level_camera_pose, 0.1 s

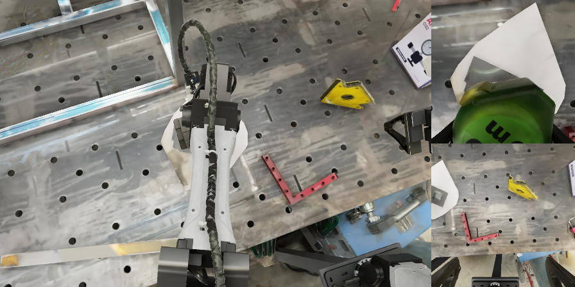R 361 476 182, -13 90 41, 96 2 28, 93. L 12 689 231, -8 96 25, 95 0 30, 78. Camera 743, 6 96 28, 100 -6 0
R590619296487590541596502528093 L503672308492596525595500530078

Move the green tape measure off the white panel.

L500673307491597524594500533036
